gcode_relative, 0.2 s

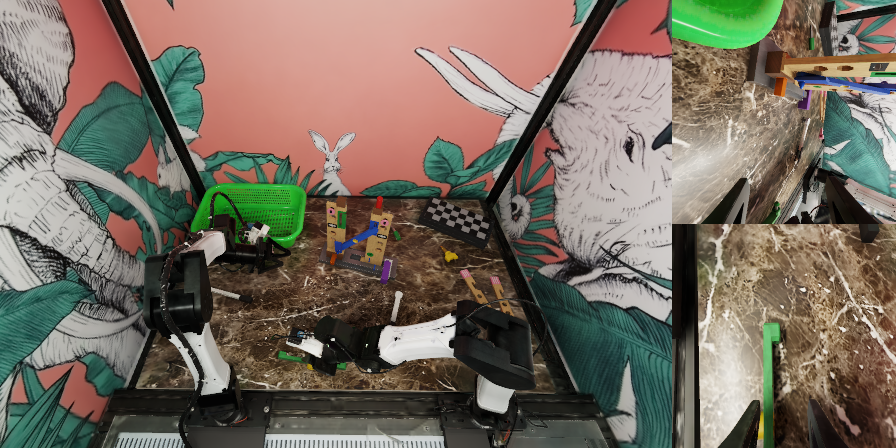R 127 122 49, 15 67 -73, 98 -20 2, 34. L 372 209 129, 19 -86 -47, 3 -47 88, 55. Camera -122 54 879, 64 0 -77, 1 -100 1

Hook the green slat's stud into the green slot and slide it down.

T1 G91 G1 X-0.1 Y3.9 Z-4.6 A-0.1 B0.0 C0.2 S33.8
T2 G91 G1 X0.0 Y0.0 Z0.0 A0.0 B0.0 C0.0 S56.0
